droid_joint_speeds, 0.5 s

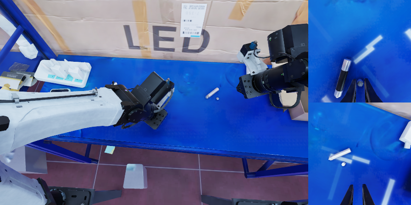R joints 8 91 62 -37 -4 -9, 360 -249 102, 39 12 -91, 30 -95 0, 16. L joints -46 106 60 -21 -3 -8, 291 26 24, 32 -25 -91, -61 -79 0, 15. Camera 60 4 556, 46 6 -89, 6 -100 -4

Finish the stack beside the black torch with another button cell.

[0.00, 0.00, 0.00, 0.00, 0.00, 0.00, 0.84, 0.08, -0.29, 0.15, -0.41, -0.06, -0.16, 0.83]
